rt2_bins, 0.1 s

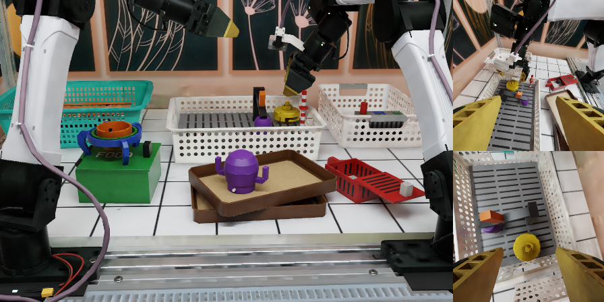R 496 -137 139, 19 52 -83, 98 -18 11, 75. L 419 4 272, 7 -91 -41, -99 -11 9, 77. Camera -572 51 403, 93 -4 -37, -4 -100 0

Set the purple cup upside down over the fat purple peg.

0 104 134 125 130 136 129 47 128 128 128 128 128 128 42
